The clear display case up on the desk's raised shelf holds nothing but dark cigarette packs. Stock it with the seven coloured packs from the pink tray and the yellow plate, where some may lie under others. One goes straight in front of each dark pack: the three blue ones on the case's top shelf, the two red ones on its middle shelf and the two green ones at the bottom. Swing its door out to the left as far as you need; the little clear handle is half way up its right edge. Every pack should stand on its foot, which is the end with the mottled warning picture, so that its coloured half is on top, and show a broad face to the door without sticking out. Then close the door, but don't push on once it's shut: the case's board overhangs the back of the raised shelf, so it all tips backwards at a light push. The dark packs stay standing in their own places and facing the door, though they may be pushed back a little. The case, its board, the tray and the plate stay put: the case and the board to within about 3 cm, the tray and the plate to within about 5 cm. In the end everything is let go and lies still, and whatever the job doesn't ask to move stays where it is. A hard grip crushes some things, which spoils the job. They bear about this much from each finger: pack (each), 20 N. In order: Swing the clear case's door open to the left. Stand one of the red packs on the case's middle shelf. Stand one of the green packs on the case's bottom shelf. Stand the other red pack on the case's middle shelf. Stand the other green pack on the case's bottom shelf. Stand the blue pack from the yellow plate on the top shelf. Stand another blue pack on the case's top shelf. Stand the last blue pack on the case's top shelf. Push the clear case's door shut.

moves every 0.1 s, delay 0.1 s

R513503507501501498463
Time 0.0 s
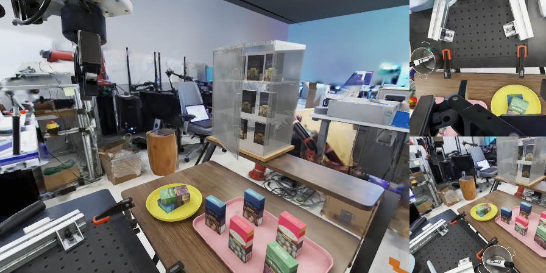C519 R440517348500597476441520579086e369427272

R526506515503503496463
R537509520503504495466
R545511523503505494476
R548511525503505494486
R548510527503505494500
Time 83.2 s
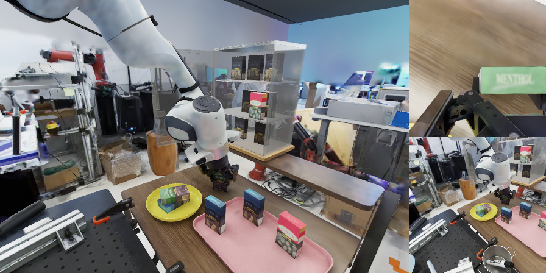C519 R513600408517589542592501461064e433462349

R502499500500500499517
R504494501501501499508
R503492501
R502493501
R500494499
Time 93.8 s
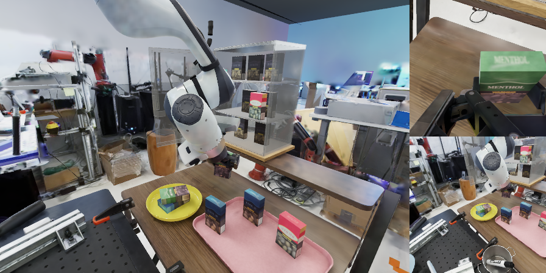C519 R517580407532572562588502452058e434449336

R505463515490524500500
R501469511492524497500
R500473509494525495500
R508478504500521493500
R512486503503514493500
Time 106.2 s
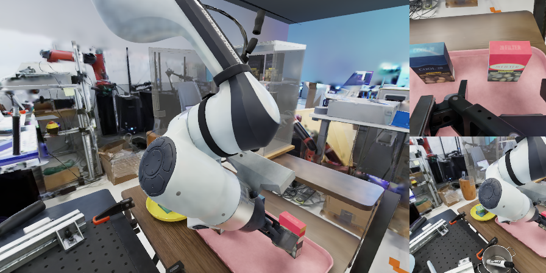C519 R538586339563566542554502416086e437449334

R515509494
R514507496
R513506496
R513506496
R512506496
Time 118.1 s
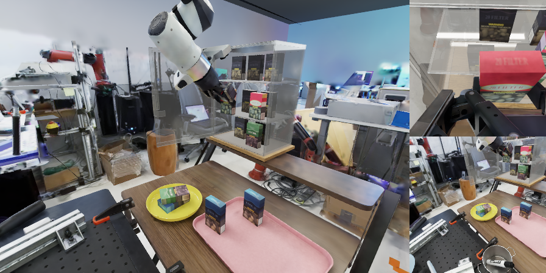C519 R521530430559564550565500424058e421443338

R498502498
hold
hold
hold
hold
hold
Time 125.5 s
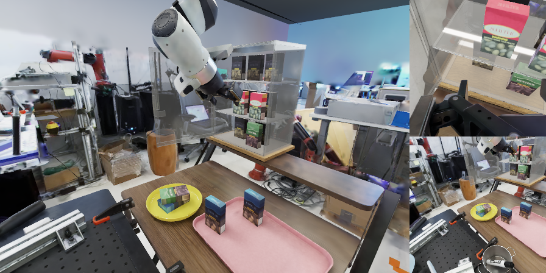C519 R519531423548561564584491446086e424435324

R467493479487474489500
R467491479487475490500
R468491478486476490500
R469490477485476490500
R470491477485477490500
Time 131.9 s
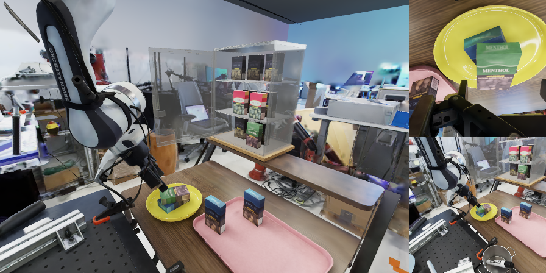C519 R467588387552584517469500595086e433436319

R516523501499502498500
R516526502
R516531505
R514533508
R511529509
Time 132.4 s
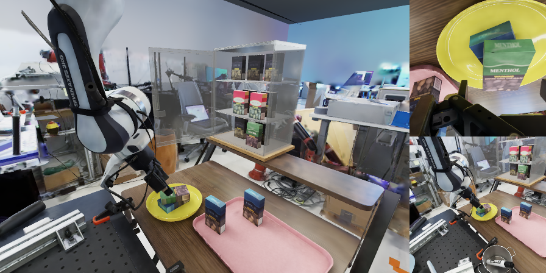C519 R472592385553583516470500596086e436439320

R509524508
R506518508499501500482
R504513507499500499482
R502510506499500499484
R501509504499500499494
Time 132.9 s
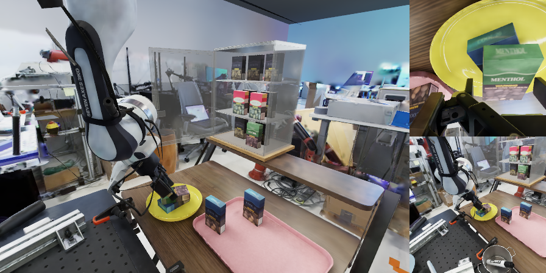C519 R474597387553584516471500596070e440443322

R501509504
R501509504
R501508504
R500507503
R500504502
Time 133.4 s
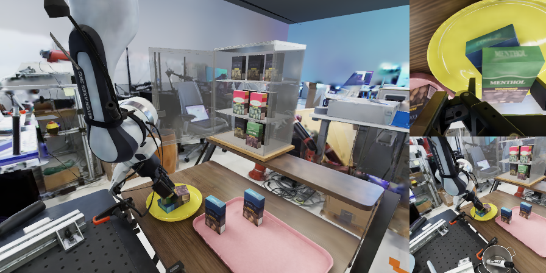C519 R474598387553583515471501596067e441444323

hold
hold
R501498499500500499490
R500498499500500499490
R500498499500500500492
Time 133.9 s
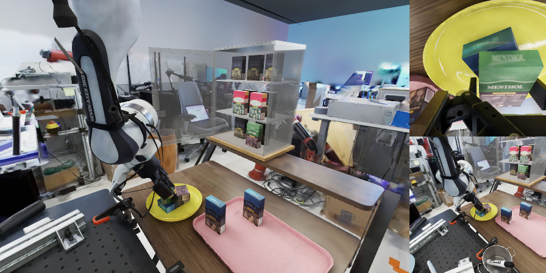C519 R474599388553583515471501596061e442445323

R499498499
R500498499
R499498499
R499498499
R499498499
R499498499
R499498499
R499491499
R499484499
R495465498
R491449495
R491455494
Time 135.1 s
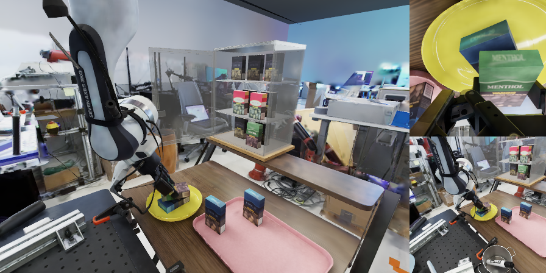C519 R475597389553583516471500596058e441444323

R493466493
R494482492
R494494492
R495500494
R495501496
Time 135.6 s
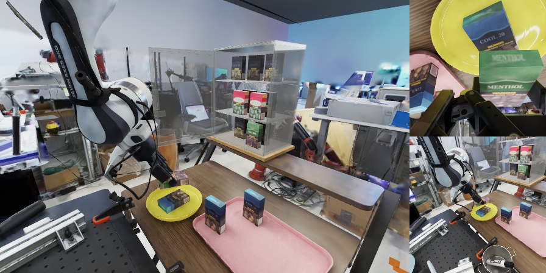C519 R473585388554583516471500596058e432436318

R497500498
R498499499
hold
hold
R501499499
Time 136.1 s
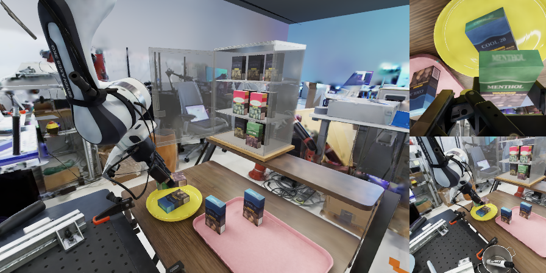C519 R472586387553583515471501596058e432435318

hold
hold
hold
hold
hold
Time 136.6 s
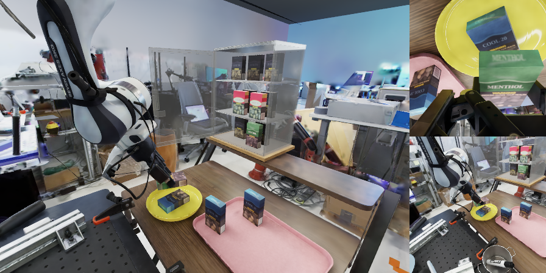C519 R472585387553583515471501596058e431435318

hold
R503493502494493498500
R505486504489487496500
R507480506486482495500
R509476508485480494500
R509475509484479494500
R508476509483478494500
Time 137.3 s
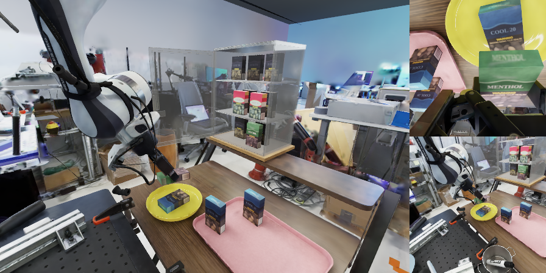C519 R475581388554583512455516588058e429433316

R508477509483478494500
R509479509483478493500
R510480508484478493500
R512480508483478493500
R513481507483478493500
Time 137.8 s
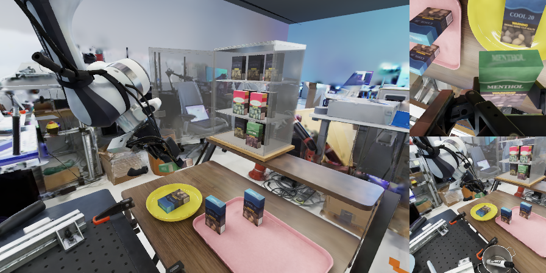C519 R477573390557582511434536566058e424430314

R514481508483478492500
R514481509483478492500
R514482509483479492500
R515482510483479492500
R515482510483479492500
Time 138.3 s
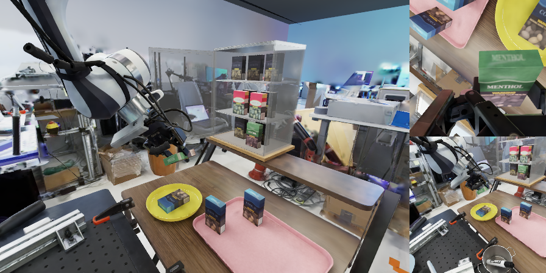C519 R480567392559580511423551538058e421429313

R515483510483479492500
R515484510483479491500
R515484511483479491500
R515485511483479491500
R516485512483478491500
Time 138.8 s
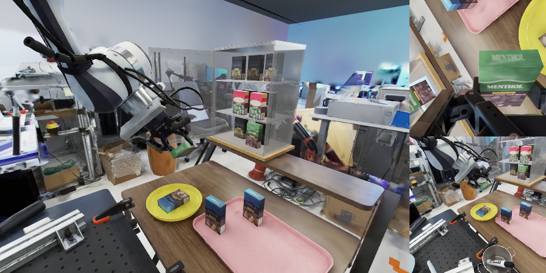C519 R484561394563577512422563501058e419428311

R517486513483478490500
R517486514484478490500
R517487515484478490500
R517487515484478490500
R517488516484478490500
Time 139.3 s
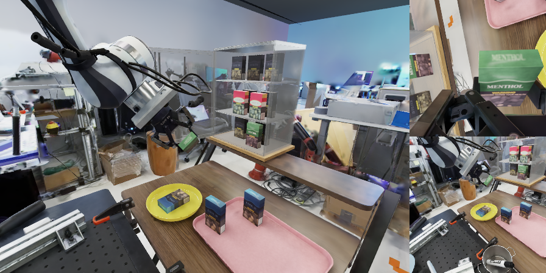C519 R488556397565574515433566466058e418427311

R517489517484477489500
R517490518484477489500
R517492519484477490500
R517494520484478490500
R517496521484477491500
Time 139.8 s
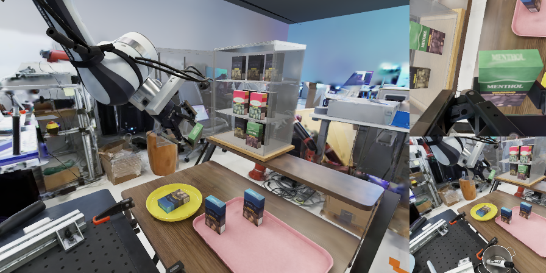C519 R492552400569570518454562436058e419427311

R517498522485477491500
R517502524485477491500
R517504525485477492500
R517507527485476492500
R517508528486476492500
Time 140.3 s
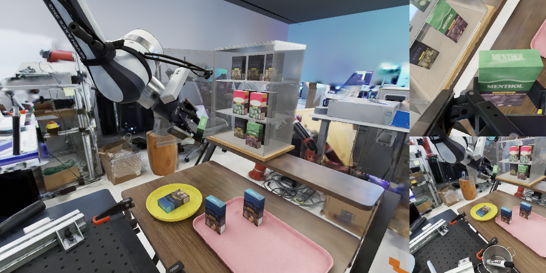C519 R497549404571566524482550416058e420428312

R517509529486476492500
R517511530486476491500
R517512531486476491500e528517514
R517514532487476491500e529518515
R518515533488476491500
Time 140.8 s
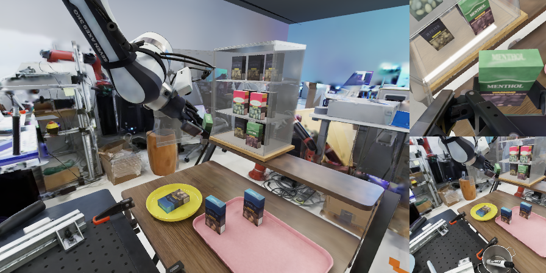C519 R501549410571563532513533407058e424431314

R520517533489476491500
R520518534489476491500
R521520535490475490500
R524521538491475490500
R525522538492476490500
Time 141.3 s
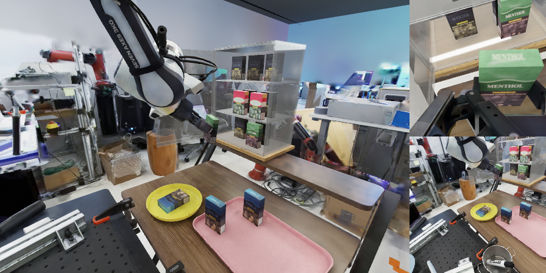C519 R506552419568559544545514412058e431435318

R522520531494483493500
R521519529497487495500
R519517526498490496500
R518515525499491497500
R516515522500492498500
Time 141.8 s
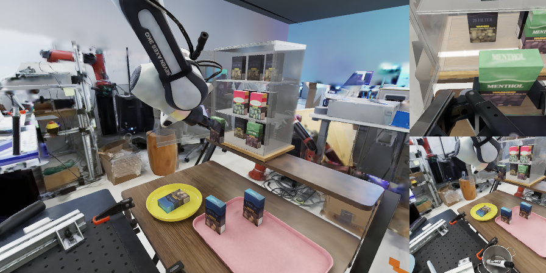C519 R512554426565555552561503421058e438441321

R514514520500493499500
R512514518500494499500
R511514518501494499500
R510513518501494499500
R510514517501495500500
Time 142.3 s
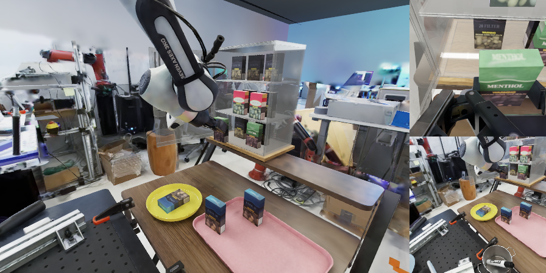C519 R516555430563553556567499425058e442444323

R509513514501496501500e519518502
R506512512501497501500e517516501
R505512510
R504512509
R503511509
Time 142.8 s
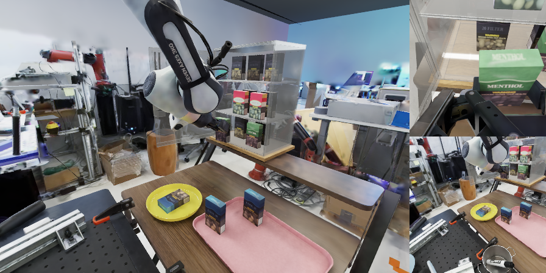C519 R517556432562553558569499427058e445447322

R503510510
R503510508
R502508506
R501505503
hold
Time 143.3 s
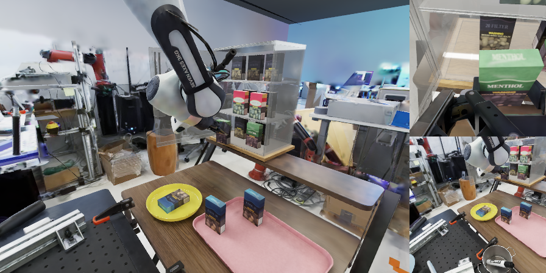C519 R518559434561553559570499428058e447449323

R499498500
R499496499
R499497499
R499497498
R499497498
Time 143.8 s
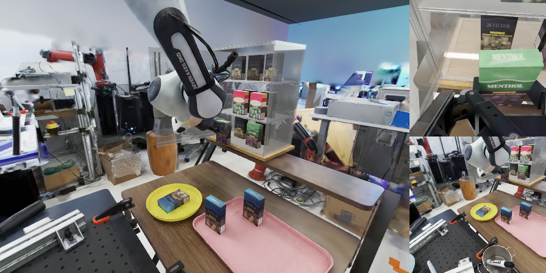C519 R518559434561553559570500428058e447450324

R499498498
R499498498
R499497498
R499498498
R499498498
R498499498
R498500498
R498501498
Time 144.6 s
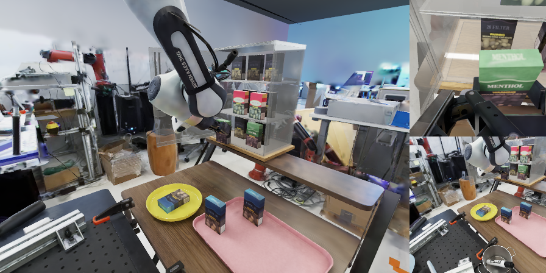C519 R518559434561553559570500428058e447450323

R499501498
hold
hold
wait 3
R511500510
R520500519
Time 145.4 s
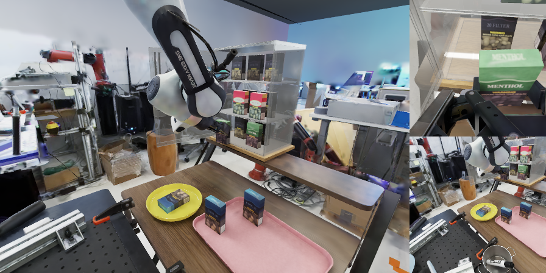C519 R518559434561553559570500428058e447450324

R525501526
R524505530
R522510530
R520513527
R518514524
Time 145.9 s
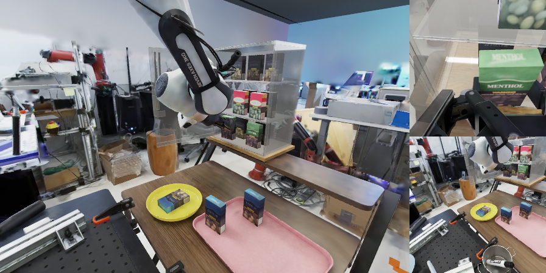C519 R524556439562551559569500427058e448453326

R516513521
R513512520
R512511518
R511510518
R509510516
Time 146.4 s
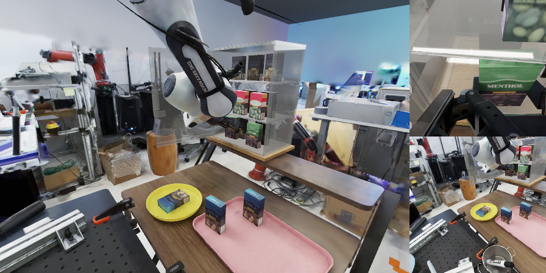C519 R528557443562552559569500427058e450457329

R508512513
R506513510
R505513508
R504512508
R504511508
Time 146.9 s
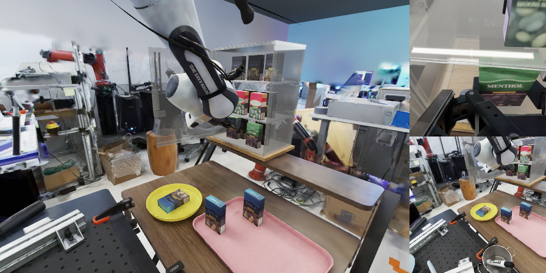C519 R530557445562552559569500427058e451459330

R503510508
R503510508
R503509507
R503506506
R502503504
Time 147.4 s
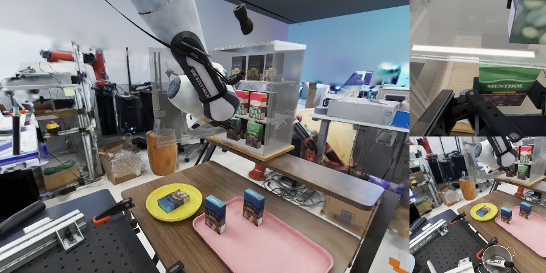C519 R530559446561553559569500428058e452461331

R501501502
hold
R499501498
R499501498
R499501498
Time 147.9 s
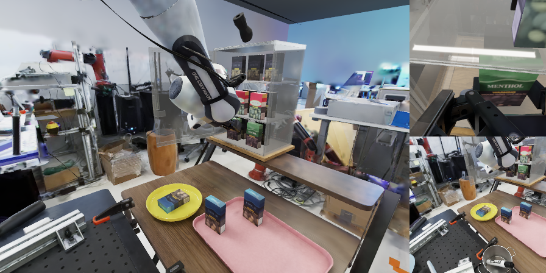C519 R531560447561553559570500428058e453463331

R499501498
R499501498
R499501498
R499501498
R499501498
R499501498500501500514
R499501498500501500514
R499501498500500500512
R499498500
R500495501
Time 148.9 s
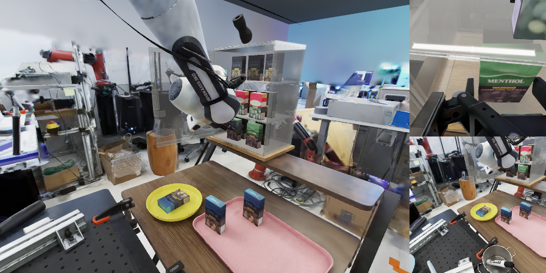C519 R530561446561554559570500428072e453463331

R501495501
R501495501
R501495501
R501495501
R501495501
R501496501
R501497500
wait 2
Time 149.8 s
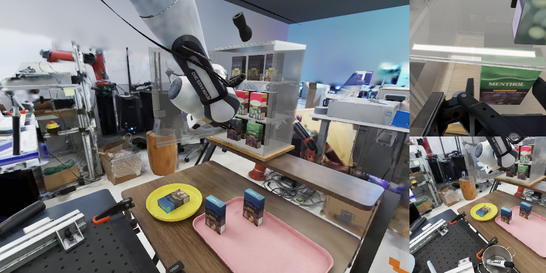C519 R530560447561553559570500428072e452463331

hold
hold
hold
hold
hold
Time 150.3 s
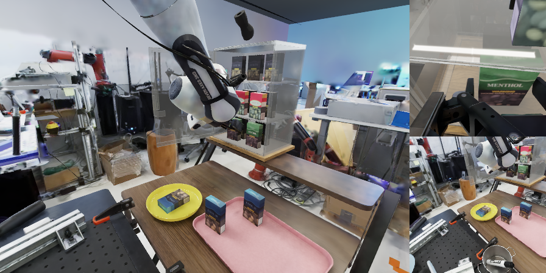C519 R531560447561553559570500428072e452462331

hold
R491496491
R484491482
R475485473
R469479466
R468477466
R464481464498503500500
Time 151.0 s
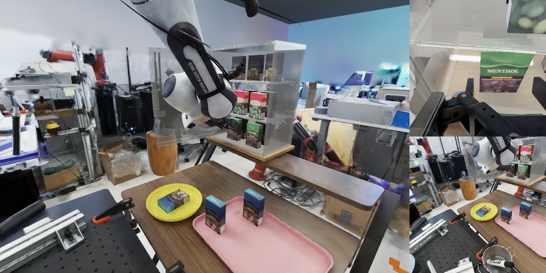C519 R525557442560553560570501429072e450456327

R461485463497505501500
R460489463496507501500
R459496463495508503514
R459502463493509503514
R462505464492508503512
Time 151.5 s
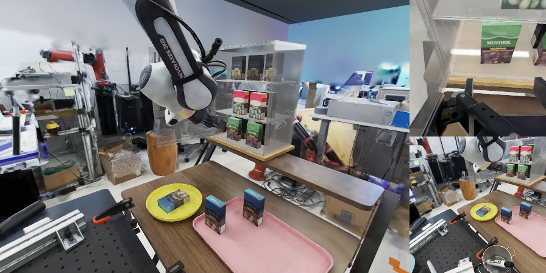C519 R511554431561557556567501426078e441444322

R464510464491508503500
R466512465490507504500
R468514466489506505500
R470515467488505506500
R471517467488504507500
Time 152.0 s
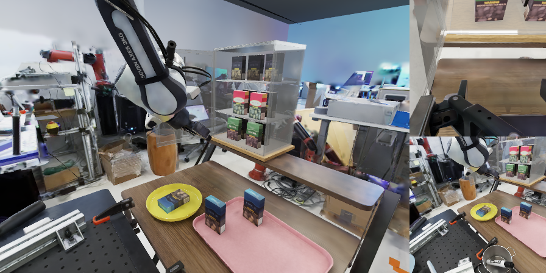C519 R497561419560566544561498421086e434437320

R472517469489503508500
R471518469489501509500
R471519470489500510500
R472518471490499511500
R472518471490498512500
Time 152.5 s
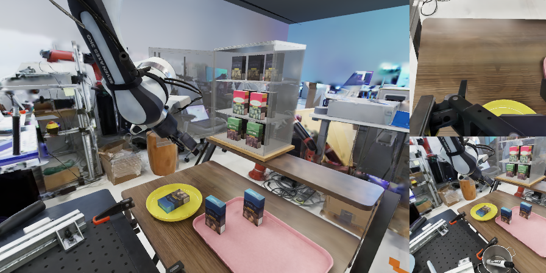C519 R487570407554578532558493419086e431435319

R472518471491497512500
R474518472492496512500
R475519472493495513500
R477519472494495513500
R480518474495495512500
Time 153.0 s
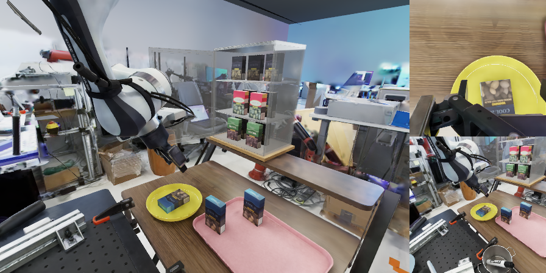C519 R476580395542588523561491422086e431435318

R486512482497496510500
R491513488499496509500
R494513493500496508500
R497515495500496508500
R498515497500496507500
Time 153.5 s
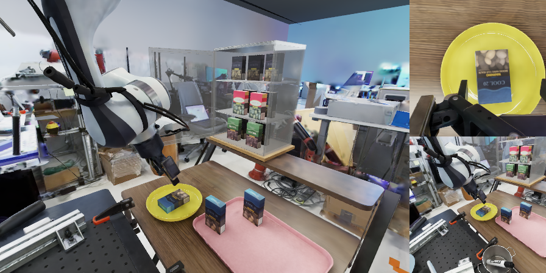C519 R471585386533592520564493424086e432435316

R499514499501497507500
R500513501501497506500
R501511502501497506500
R502510503501496505500
R502509503502496505500
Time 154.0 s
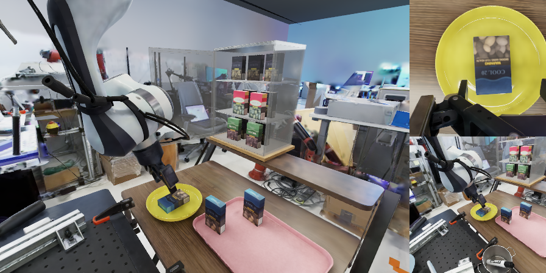C519 R469590383527594519566496425086e435437317

R503508504502497505500
R504506506502497504500
R505504507502497503500
R506502509502497502500
R506501510502497502500
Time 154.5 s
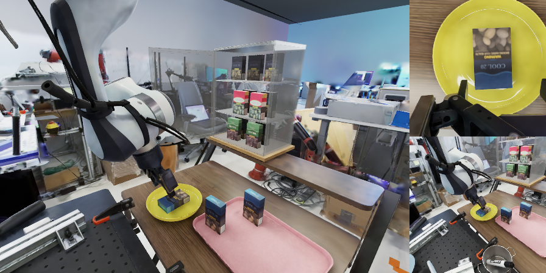C519 R468592381524595518566498425086e437438317

R507501510502497502500
R507501510502497502500
R506502508
R504502506
R501502504
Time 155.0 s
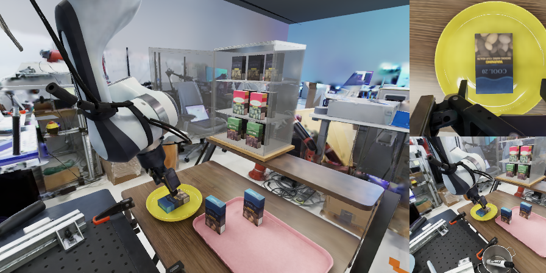C519 R469592382523595520568499427086e438439317

R500501502
hold
hold
hold
hold
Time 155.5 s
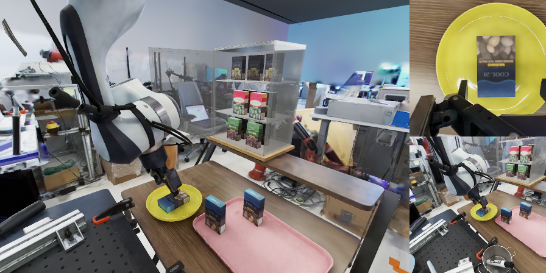C519 R470593384522595521568500427086e440440318

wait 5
R503512505501501499500
R507526510
R510532513
R511537515
R510536515
R508529513
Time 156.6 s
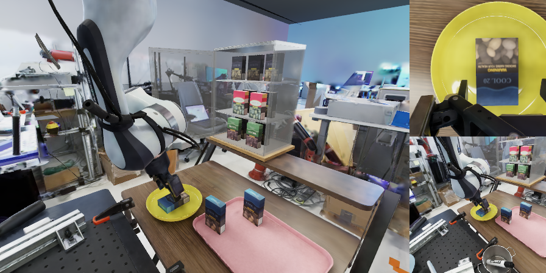C519 R471599385522595521568500427086e443444320

R507522511
R506514509502501499466
R505509507502501499466
R505505505502501499469
R505504504501501499479
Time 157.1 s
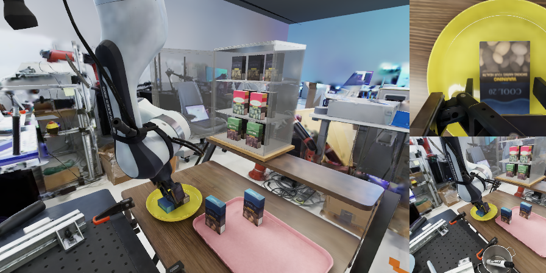C519 R472605387521595521569501427068e448450323

R505503503501501499489
R504504503
R503504502
R502504502
R501503501
